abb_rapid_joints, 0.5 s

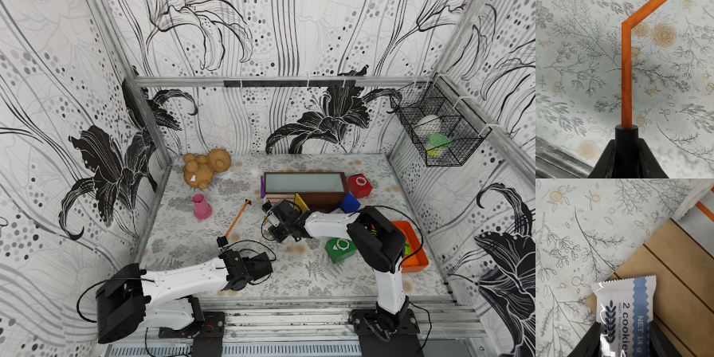R joints 47 115 68 -11 2 3, 326 34 21, 38 36 -85, 69 -72 1, 41. L joints -65 70 39 -59 -28 -89, 147 189 79, 44 22 -87, 41 -91 -2, 17. Camera -146 69 908, 64 -1 -77, -2 -100 0
T_ROB_R: MoveAbsJ [47.0,115.5,68.4,-11.5,1.8,2.6], vmax, fine, tool0;
T_ROB_R: g_MoveTo 41.5;
T_ROB_L: MoveAbsJ [-65.2,69.6,38.8,-59.5,-28.1,-88.6], vmax, fine, tool0;
T_ROB_L: g_MoveTo 16.6;

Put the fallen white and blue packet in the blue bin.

T_ROB_R: MoveAbsJ [47.0,115.5,69.0,-11.9,1.8,2.6], vmax, fine, tool0;
T_ROB_R: g_MoveTo 35.6;
T_ROB_L: g_MoveTo 0.0;
